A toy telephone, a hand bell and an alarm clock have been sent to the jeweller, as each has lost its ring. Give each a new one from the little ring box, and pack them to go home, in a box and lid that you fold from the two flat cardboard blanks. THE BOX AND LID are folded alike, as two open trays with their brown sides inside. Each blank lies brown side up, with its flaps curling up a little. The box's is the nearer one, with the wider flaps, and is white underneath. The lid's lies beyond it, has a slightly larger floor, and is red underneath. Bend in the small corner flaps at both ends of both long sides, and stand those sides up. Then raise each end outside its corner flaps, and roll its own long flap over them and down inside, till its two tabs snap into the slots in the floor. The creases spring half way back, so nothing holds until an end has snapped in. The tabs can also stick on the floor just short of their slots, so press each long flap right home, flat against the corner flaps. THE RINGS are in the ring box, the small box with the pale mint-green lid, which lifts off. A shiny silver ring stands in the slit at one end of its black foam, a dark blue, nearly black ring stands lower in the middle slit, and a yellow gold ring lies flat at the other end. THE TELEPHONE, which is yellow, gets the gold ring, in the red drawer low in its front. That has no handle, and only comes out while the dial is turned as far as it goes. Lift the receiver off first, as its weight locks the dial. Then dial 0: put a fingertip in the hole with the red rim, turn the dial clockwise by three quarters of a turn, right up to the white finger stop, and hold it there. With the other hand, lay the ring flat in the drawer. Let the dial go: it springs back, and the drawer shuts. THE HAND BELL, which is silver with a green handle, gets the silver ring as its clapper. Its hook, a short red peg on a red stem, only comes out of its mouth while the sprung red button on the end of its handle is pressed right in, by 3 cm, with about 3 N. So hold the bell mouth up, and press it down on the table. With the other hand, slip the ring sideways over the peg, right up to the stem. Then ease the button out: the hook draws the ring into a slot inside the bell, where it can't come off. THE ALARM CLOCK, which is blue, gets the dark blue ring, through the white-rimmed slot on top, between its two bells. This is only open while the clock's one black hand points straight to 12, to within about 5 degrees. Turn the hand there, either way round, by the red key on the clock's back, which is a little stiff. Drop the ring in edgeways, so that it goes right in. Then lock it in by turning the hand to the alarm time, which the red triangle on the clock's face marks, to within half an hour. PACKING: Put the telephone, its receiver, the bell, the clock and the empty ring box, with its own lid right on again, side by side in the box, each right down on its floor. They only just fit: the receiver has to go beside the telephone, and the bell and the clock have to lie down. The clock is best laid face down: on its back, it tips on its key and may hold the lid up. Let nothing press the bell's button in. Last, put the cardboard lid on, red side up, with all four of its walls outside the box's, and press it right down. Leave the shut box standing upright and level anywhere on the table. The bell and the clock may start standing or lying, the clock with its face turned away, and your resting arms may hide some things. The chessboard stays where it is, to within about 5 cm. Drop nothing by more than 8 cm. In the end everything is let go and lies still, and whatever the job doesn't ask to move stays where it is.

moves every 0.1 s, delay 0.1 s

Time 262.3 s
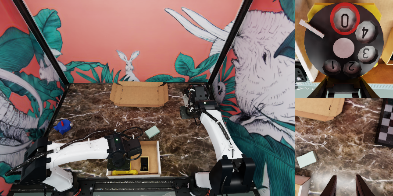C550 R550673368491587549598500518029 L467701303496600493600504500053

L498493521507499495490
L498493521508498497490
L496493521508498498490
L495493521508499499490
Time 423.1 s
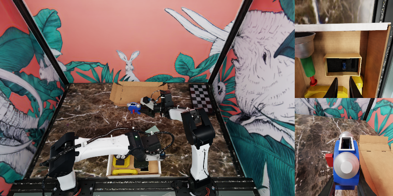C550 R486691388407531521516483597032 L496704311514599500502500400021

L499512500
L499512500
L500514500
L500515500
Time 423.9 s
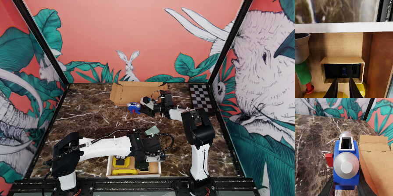C550 R486691388407531521516483597032 L496708311513599500502500400021

L498505500
L498505500
L498504500
L499502500
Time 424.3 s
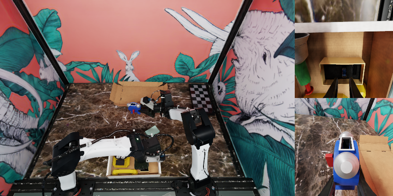C550 R486691388407531521516483597032 L496709311513599500502500400021

hold
hold
hold
hold
hold
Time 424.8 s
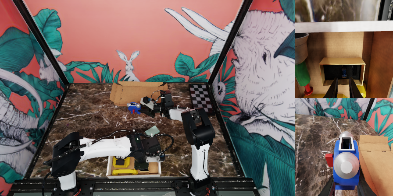C550 R486691388407531521516483597032 L496709311513599500502500400021

hold
L501503500
L501506500
L502509500
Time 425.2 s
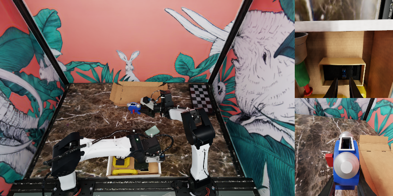C550 R486691388407531521516483597032 L496710311514599500502500400021

L502510501
L503511500
L502509500
L502506500
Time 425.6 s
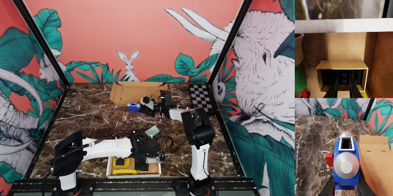C550 R486691388407531521516483597032 L496712311513599500502500400021

L501503500
L501502500
hold
hold
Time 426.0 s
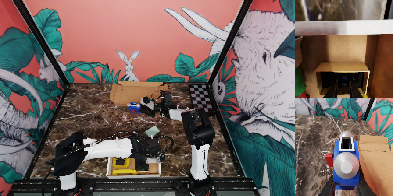C550 R486691388407531521516483597032 L496713311514599500502500400021

hold
hold
hold
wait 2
L500500500500500500486
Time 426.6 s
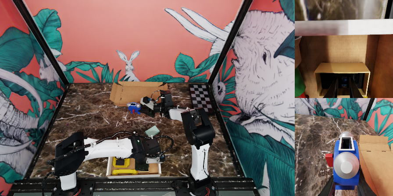C550 R486691388407531521516483597032 L496714311514599500502500400021

L500500500500500500486
L500500500500500500493
hold
hold
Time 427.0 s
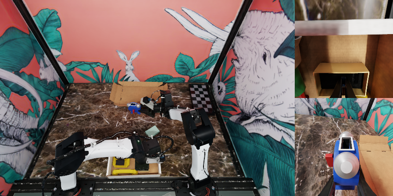C550 R486691388407531521516483597032 L496714311514599500502500400008

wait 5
L500493500
L500487500
L501480500
L501473500
L502475500
L501480500
L500484500
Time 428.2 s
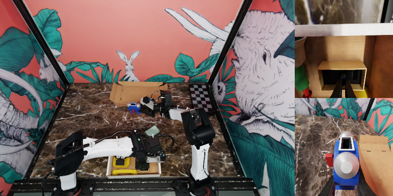C550 R486691388407531521516483597032 L496711311512599500502499400008

L501484500
L503484501501500497500
L503484501501500497500
L504484501501500497500
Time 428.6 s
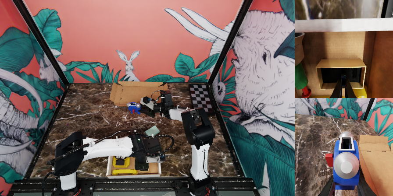C550 R486691388407531521516483597032 L496711311511599499502499400008

L504484501501500497500
L504484501501500496500
L504484501501500496500
L504484501501500497500
L504484501501500496500
L504484501501500496500
L503469501501500496500
L503454501501499496500
L503441502501499496500
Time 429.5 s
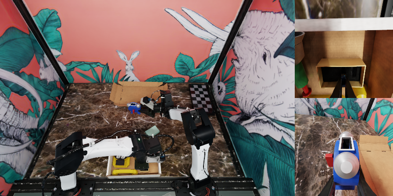C550 R486691388407531521516483597032 L496709311510599499502499400008

L501450501501499496500
L493458503499494498500
L485465505497488500500
L482468511496481499500
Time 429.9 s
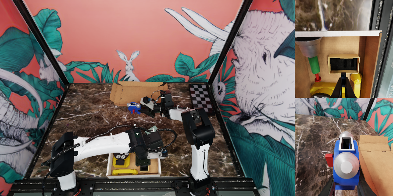C550 R486691388407531521516483597032 L497698312513599500504500400008

L482469515495476496500
L481471516494473495500
L482474515493472495500
L482478512493472495500
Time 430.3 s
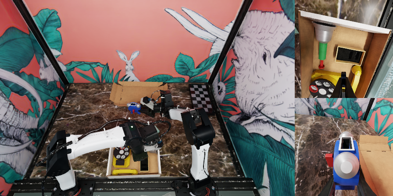C550 R486691388407531521516483597032 L493692317514599500525496403008

L482479512492472496500
L482480511492472495500
L482480511492472495500
L482480511492472495500
